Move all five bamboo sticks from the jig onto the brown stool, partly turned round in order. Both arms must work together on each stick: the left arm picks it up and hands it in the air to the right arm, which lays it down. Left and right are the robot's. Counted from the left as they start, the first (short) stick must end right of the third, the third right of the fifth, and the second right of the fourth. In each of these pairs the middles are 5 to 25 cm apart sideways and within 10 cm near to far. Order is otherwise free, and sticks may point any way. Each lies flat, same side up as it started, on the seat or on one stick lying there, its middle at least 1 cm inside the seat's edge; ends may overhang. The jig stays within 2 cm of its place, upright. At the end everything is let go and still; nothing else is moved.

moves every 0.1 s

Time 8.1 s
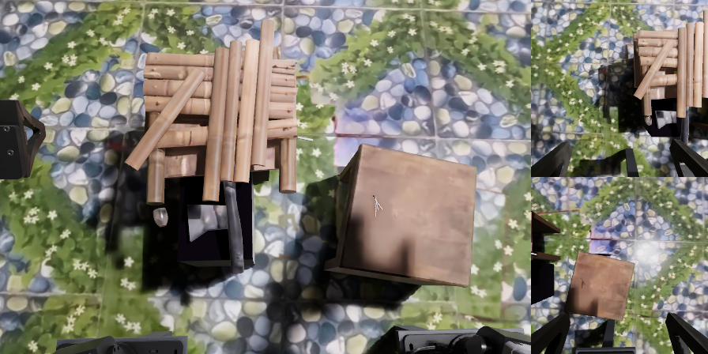C574 R592596289502589545600499498092 L428593288500586550600500501092

R492507506498502500473 L503512503499503500460
R483513511496504501473 L507524507499507500460
R468526522493508502485 L513545513499513501475
R459535532491512503500 L520553520501519501495
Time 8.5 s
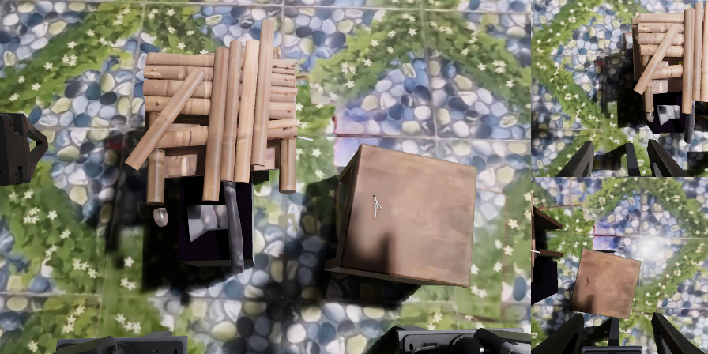C574 R584601293501592539600500498065 L429606289503590543600499496050

R452542540490516503500 L526560526504524501500
R450545544490520502500 L528561532506527500500
R449545545490522502500 L529564536507529500500
R448541546492523502500 L530567540507530500500
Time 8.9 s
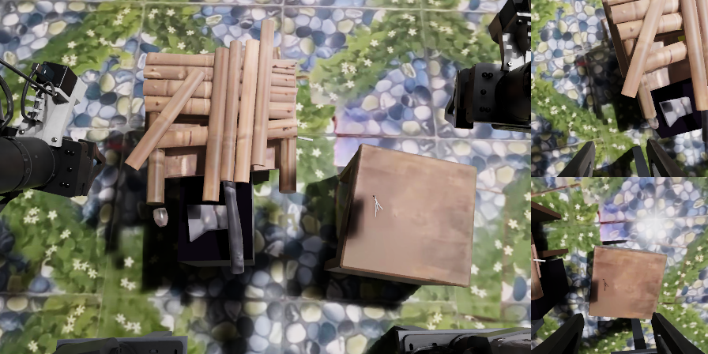C574 R566618305504598521599499486065 L436630293512592536596498473049

R447536547493524502500 L527561538507527499500
R445536545493523503500 L524552534507524499500
R452533537493520502500 L518529528508518499500
R460530526491518502500 L515516523508514498500
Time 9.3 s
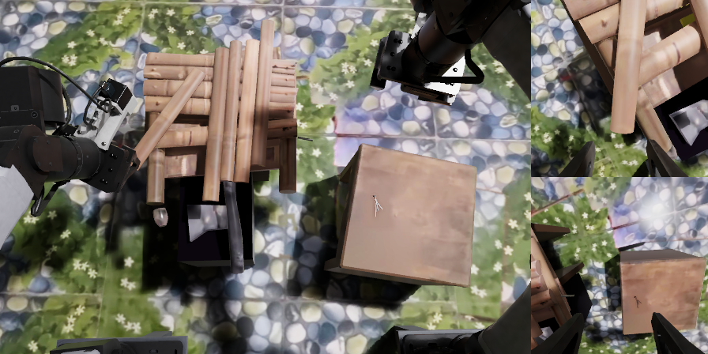C574 R549631322505599515595500469065 L441648300519592533589498455049

R474519512492514501500 L512505516507510498500
R484511501493510501500 L510502509504507498500
R492505490493506500500 L510501504502506498500
R495502488493504500500 L510502502501505497500
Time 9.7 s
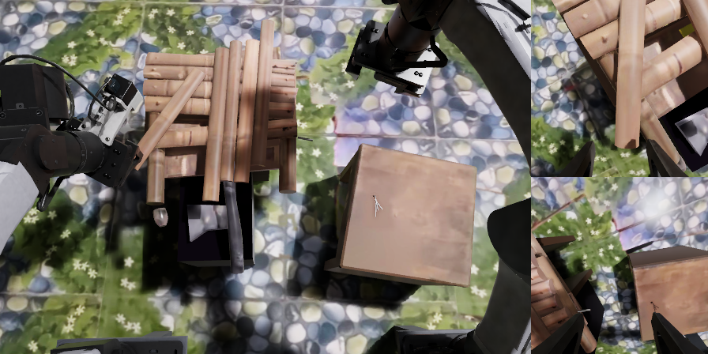C574 R544635327505599513592501460065 L442648303520591537588501452049

R496502489494502500500 L509502501500505497500
R497504489494501500500 L509502500500504497500
R497505488493500499500 L508502499500503498500
R497505488493500499500 L506501500
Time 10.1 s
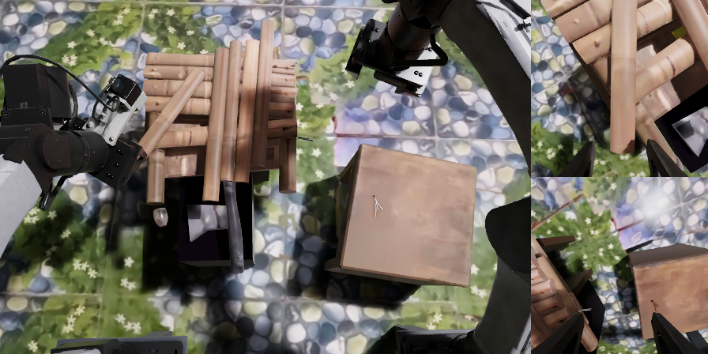C574 R544635326505599512591500459065 L444649303522590536586499449049

R497504490495500499500 L503500500
R498502492496500500500
R499500495
R500500498
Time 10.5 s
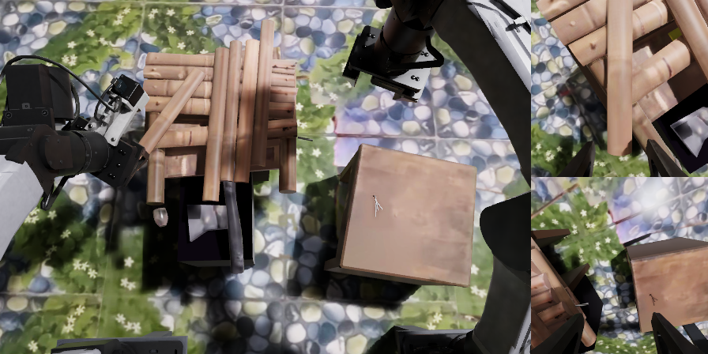C574 R543636324506600508591498459065 L444649303523590536586499449049

hold
hold
hold
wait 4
L499506499
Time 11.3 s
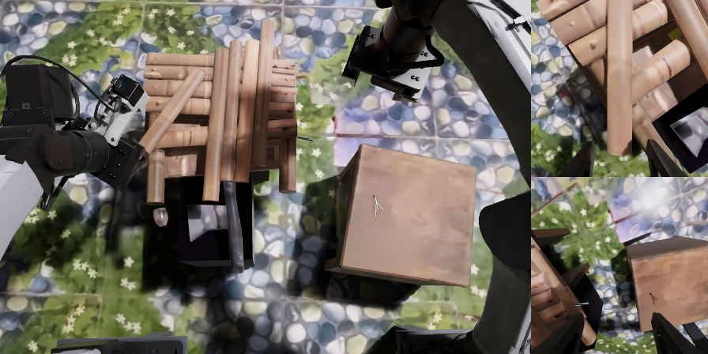C574 R543636324506600507591498459065 L444649303523590536586499449049

L498512499
L498519498500501500500
L498522499
L497520501502501499500
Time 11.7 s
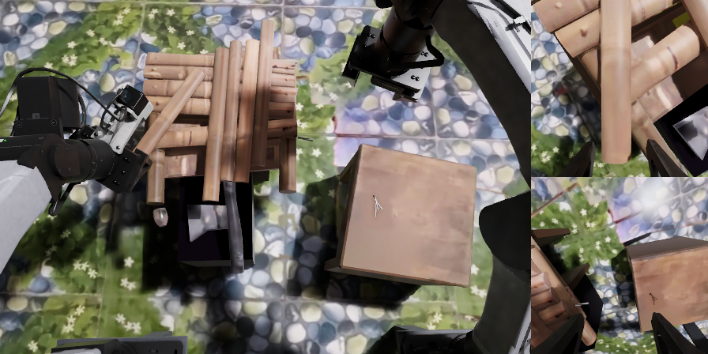C574 R543636324506600507591498459065 L444655301523591535585498448049

L497516502
L498509504503500499500
L498505505
L498502504
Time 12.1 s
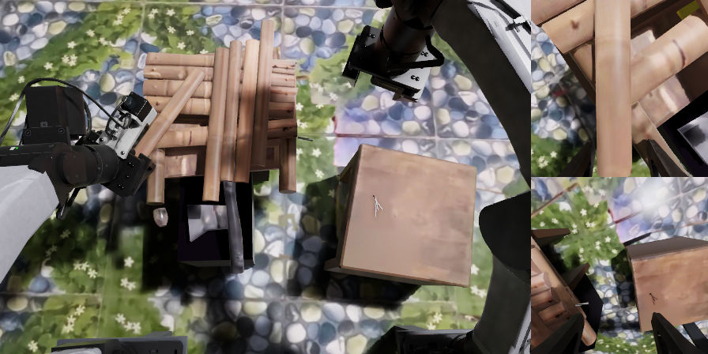C574 R543636324506600507591498459065 L445658302524590536585499447049

L498502502
L498502500
L498501500
L498502500
L498502500
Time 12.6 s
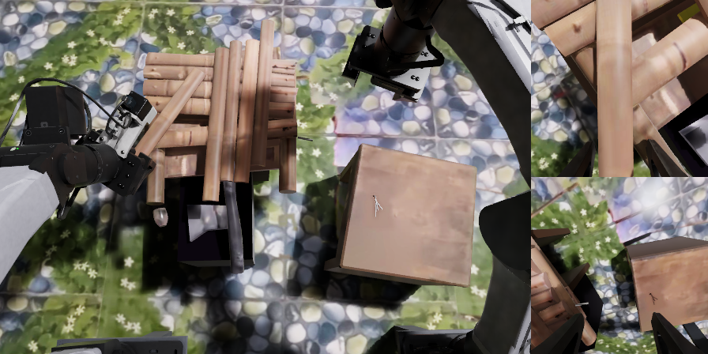C574 R543636324506600507591498459065 L445658302524590537585499447049

L498502500
L498501499
L498500499
hold
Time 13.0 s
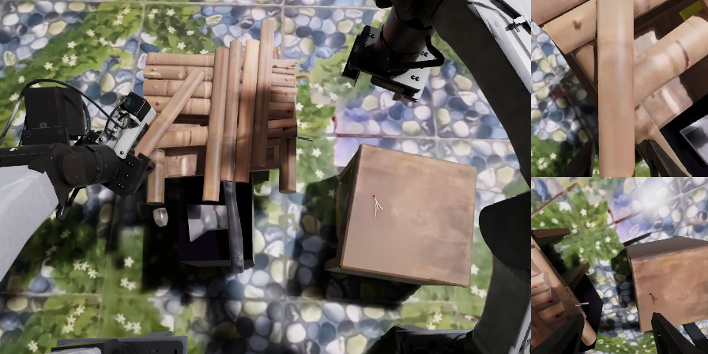C574 R543636324506600507591498459065 L444659302525590537585498447049

hold
hold
hold
L500500500500500500460
L500500500500500500460
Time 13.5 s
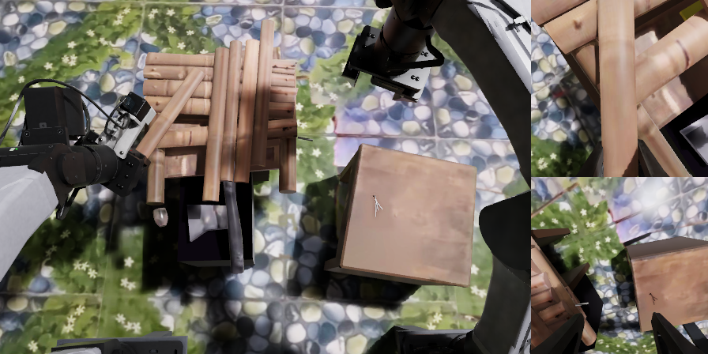C574 R543636324506600507591498459065 L444659302525590537585498447028

L500500500500500500472
L500500500500500500475
L500500500500500500475
L500500500500500500475
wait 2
L500491500
L500482500
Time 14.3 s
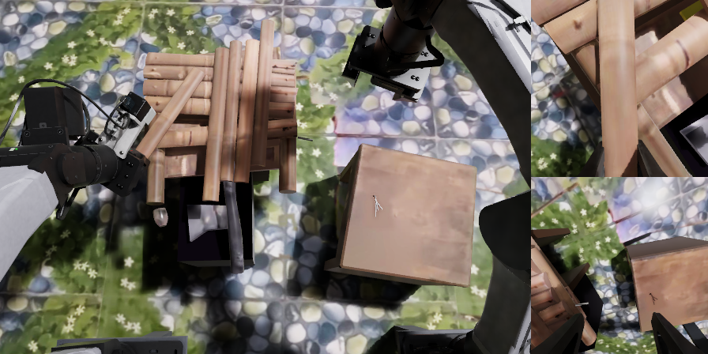C574 R543636324506600507591498459065 L444658302525590537585498447027

L508470499
L517458498
L543462494503498500490
L567471490504496500490
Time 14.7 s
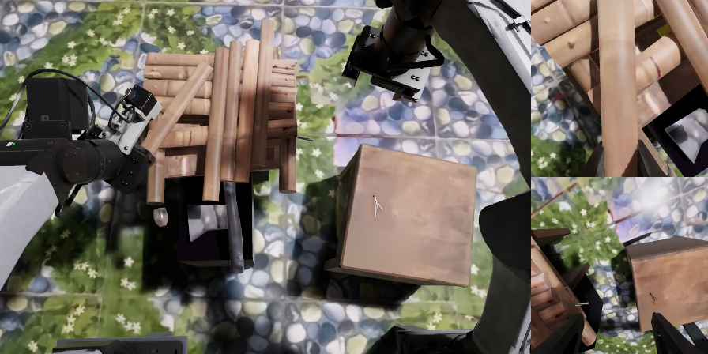C574 R543636324506600507591498459065 L452651301526589537584498445027

L580484485503493500490
L578495483501489500490
L572497489503485500490
L572494496506483500490
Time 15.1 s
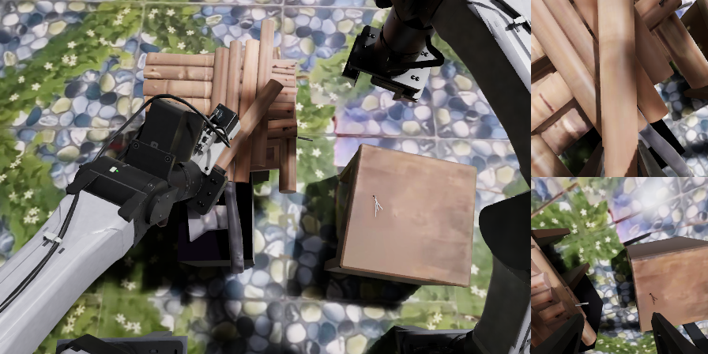C574 R543636324506600507591498459065 L481651292527590534582497442027

L573495499507482499490
L576494503508482499490
L580487507510482497490
L583484508511483496490
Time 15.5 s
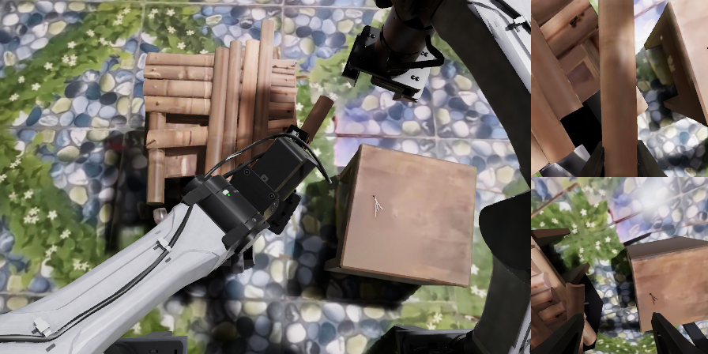C574 R543636324506600507591498459065 L506654286523591535585499447027

R501506500 L573484508511484496490
R501511501 L560486506509485496490
R501521501 L538488507508487498490
R502528500 L523489507507489499490
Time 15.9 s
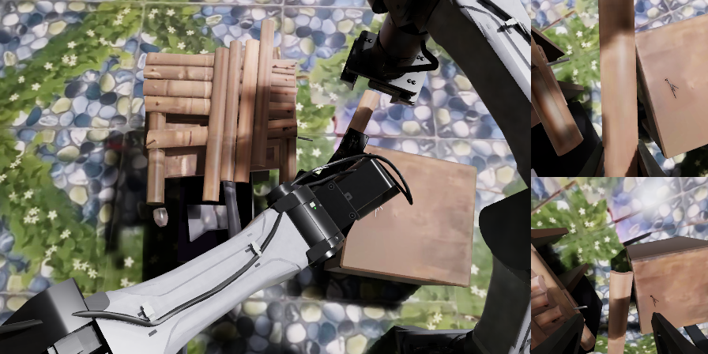C574 R543639324506600507591497459065 L525653285524588540588497452027

R502527501 L509490507506491501490
R501522503 L503491506505493501490
R501512505503500501500 L502491506505494501490
R501507503503500501500 L502491505505495501490
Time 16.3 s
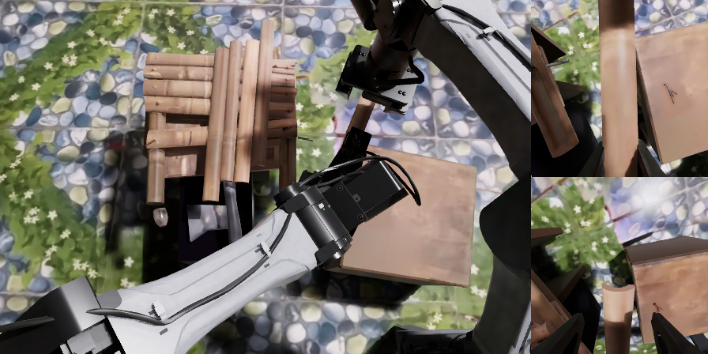C574 R543648324506600506591497459065 L526653285523588542590497457027

R501503501 L502491505505496502490
R502500499 L502491505505496502490
R502498498 L503492504504497501490
R502498496 L501495503503498501490
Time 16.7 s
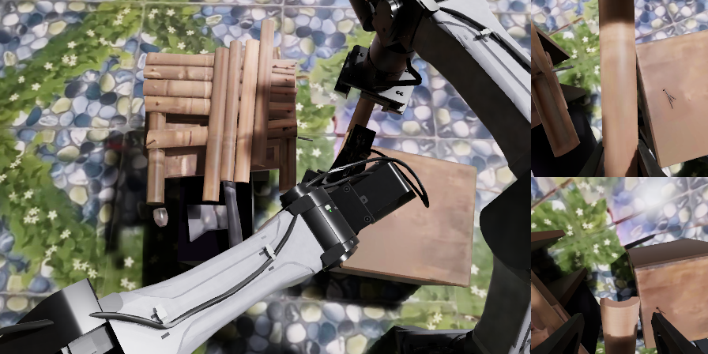C574 R543649325506600507591498459065 L527651286522586546591499459027

R503498496 L499499502
R502496496
R501493498
R501492499
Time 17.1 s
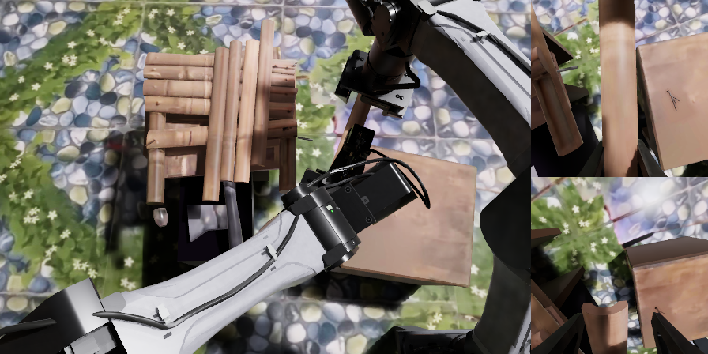C574 R544650324506600505591496459065 L527651287520586547592501460027

R500491500
R500492500
R500495500
hold
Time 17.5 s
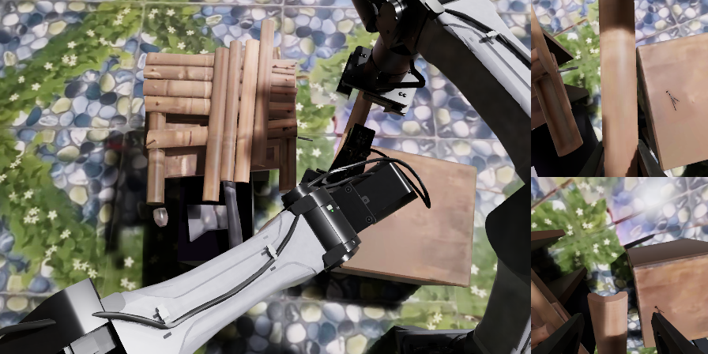C574 R544648324505600507591498459065 L527651287520586547592501460027

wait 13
R497506502
R495511504
R494513504
R495515504
R496515502
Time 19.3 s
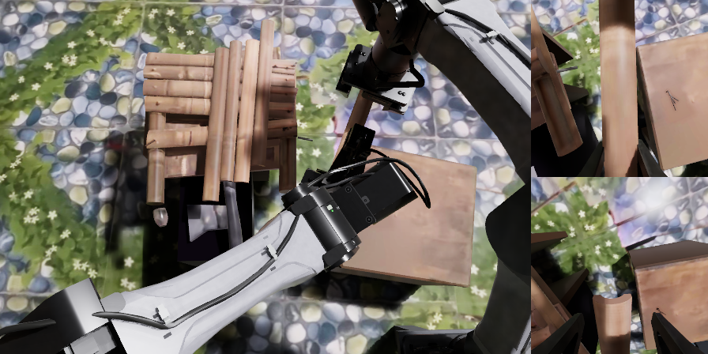C574 R543648325505599509591499459065 L527651287520586547592501460027

R497515501
R497515500
R498515499497500499500
R498515499497500499500
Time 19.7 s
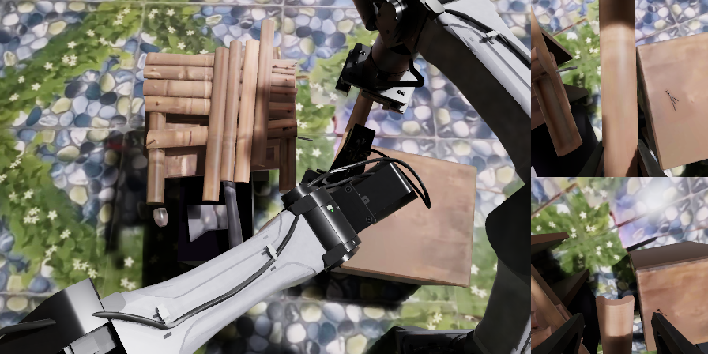C574 R543648326505599510591500459065 L527651287520586547592500460027

R498515499497500499500
R498514498497500499500
R498510498
R498505498
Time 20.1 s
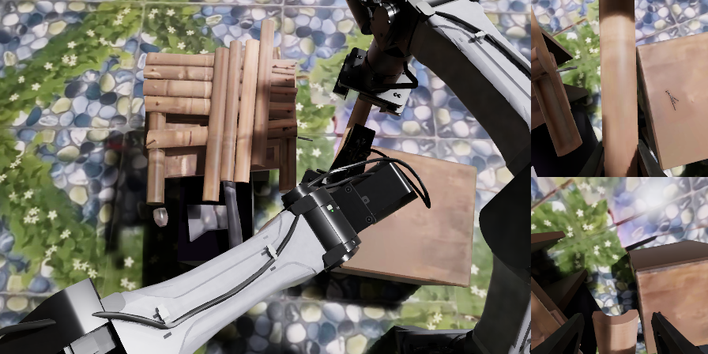C574 R543651326505600508591498459065 L527651287520586547592500460027

R499502498
R499501498
R499500498
hold
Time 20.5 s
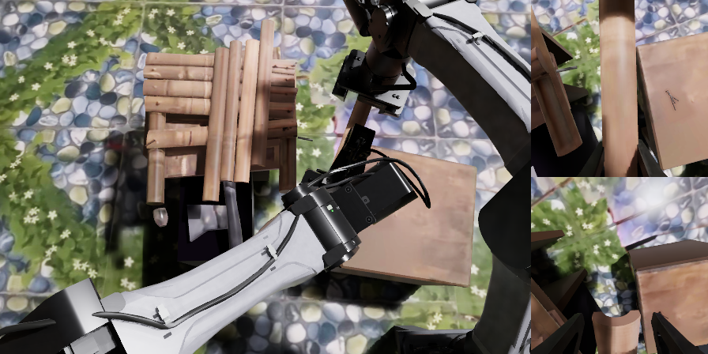C574 R543652326506600507591498460065 L527651287520586547591500460027

R500499499500500500460
R500499500500500500460
R501499500500501500460
R500499500500501500473
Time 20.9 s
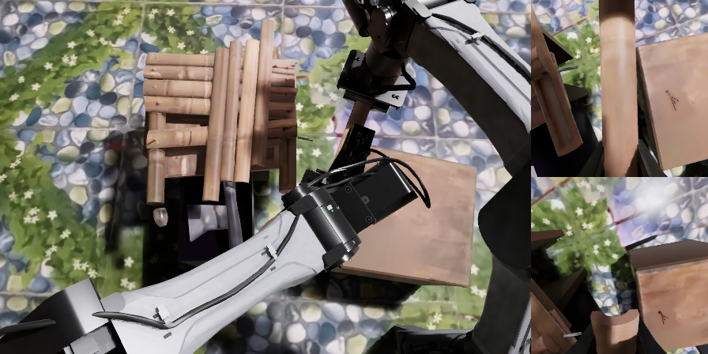C574 R543652326506600507591498460026 L527651287520586547592501460027

R500499500500500500475
R500499501500501500475
R500499501500501500475
hold
R500499502
R500499502
R500499502
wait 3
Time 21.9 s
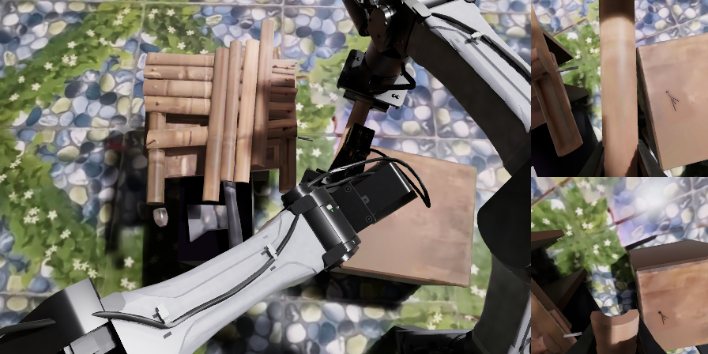C574 R543652326506600507591498460026 L527651287520586547592500460027

hold
L500500499500500500522
L500500499500500500522
L500500499500500500520
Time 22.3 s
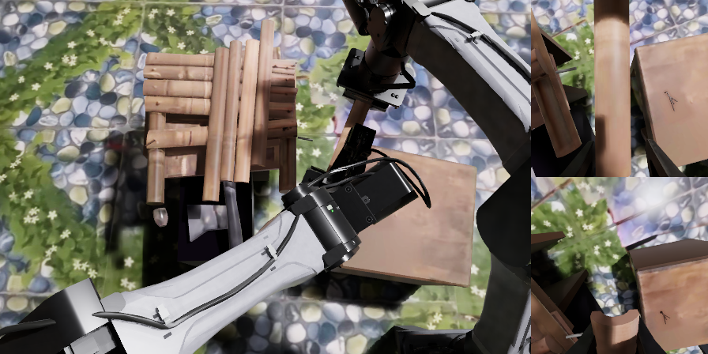C574 R542652326506600507591498458026 L527651287521586547591500459047

hold
L498500500
L498500500
L498500500
R501506501 L496493496
R502513503 L494486491
R513523503500497500490 L487477487
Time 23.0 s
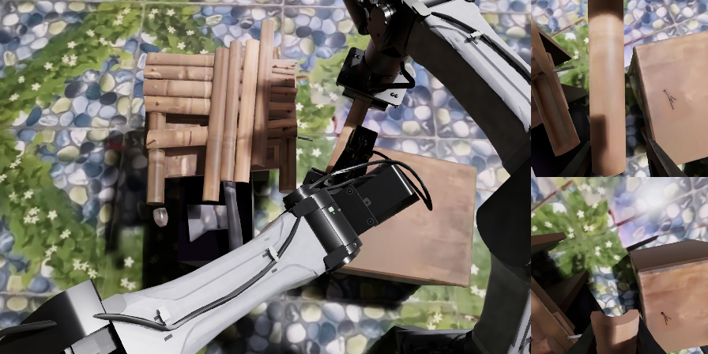C574 R542652327505600508591499458026 L527651285521586546591501459048

R524534501498497500490 L481468484499497500500
R547535494497495500490 L457474490499491500500
R565527491498493501490 L435488496497486500500
R574518488499491502490 L415506500495482503500
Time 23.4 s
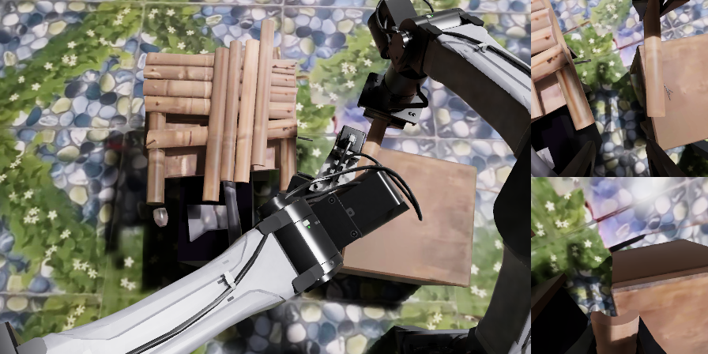C574 R554666323507600500591494460026 L522643282523585548592498460048

R574504490503489504490 L406518504493479505500
R570498494505488504490 L409519504493479504500
R568500492505486504490 L414517501493480502500
R569506489503486503490 L426514498494483501500
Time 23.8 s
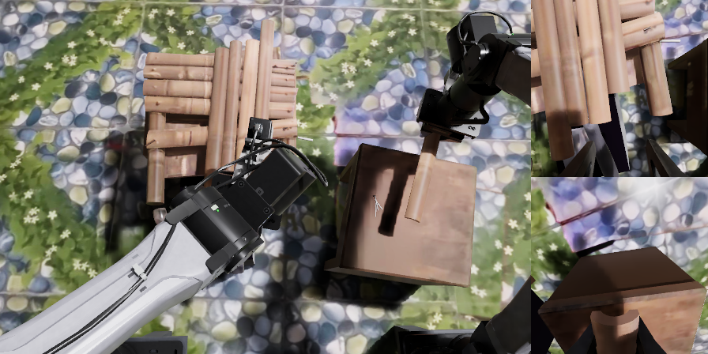C574 R583673317503600497593496464026 L491648287507588546599500484048

R570509486501485503490 L437512497495486500500
R553514490502487502490 L457509495495492501500
R535521493502488502490 L469508494496495501500
R513524495501490502490 L482506493497498501500
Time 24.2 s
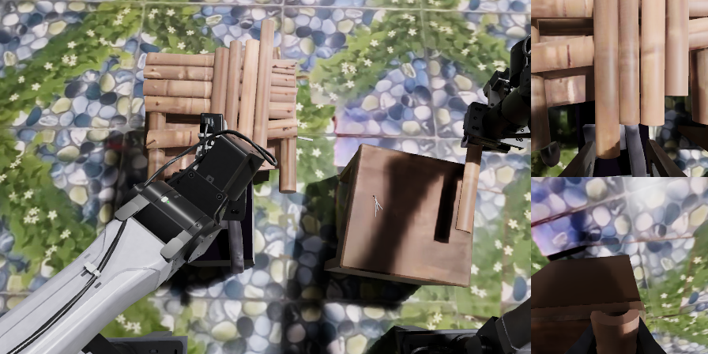C574 R602677314502600498595497470026 L480650288503589545600499494048

R499524496500491502490 L487506491497499501500
R497517496500494502490 L489504492
R497510495499497502490 L489503493
R497506495 L489504493
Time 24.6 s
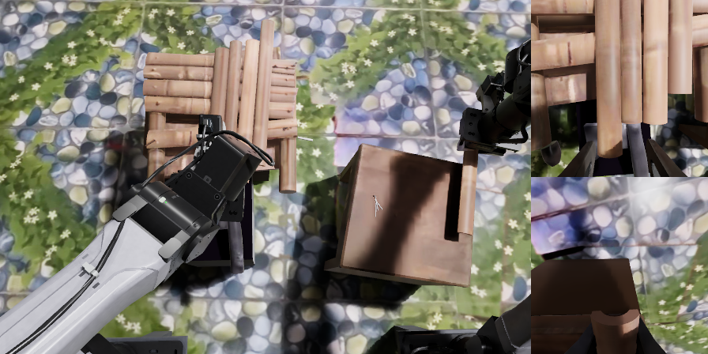C574 R603681315502600499597498475026 L479650288503590544600499494048

R497505494 L489503493
R497505494 L491503493
R497505494 L494502495
R497505494 L496503496
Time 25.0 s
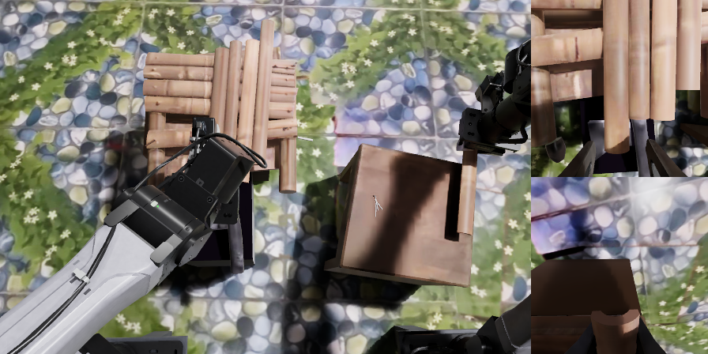C574 R602682315501600499597499476026 L477650287503590544600499495048

R498504494 L497503497
R499503496 L498502498
hold
hold
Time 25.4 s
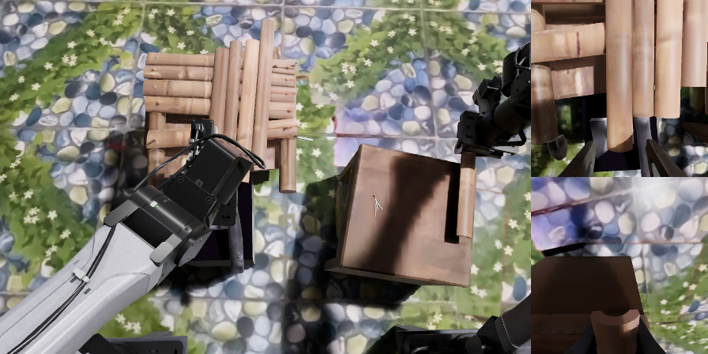C574 R602683313500600498597499476026 L476651286502591542600500495048

hold
R500502500
R500505500
R500507500
R500508500
R501508500
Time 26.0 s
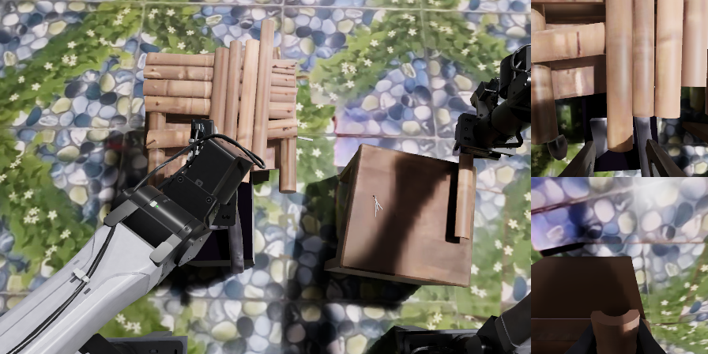C574 R601685313500600497597499476026 L476651286502591542600500495048

R501507501
R501507501
R500507501
R500508501
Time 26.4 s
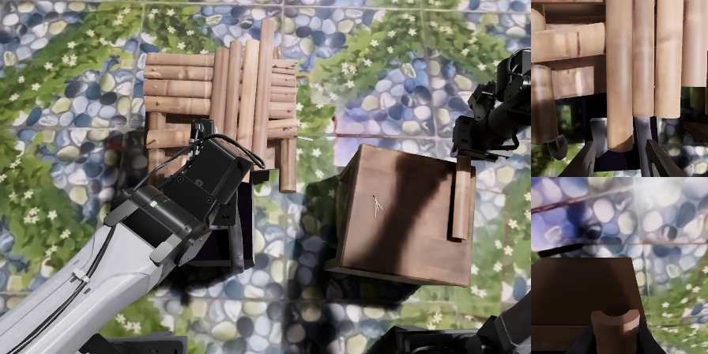C574 R601687313500600498597499476026 L476651286502591542600500495048

R500508501
R501508502
R501507501
R501509501
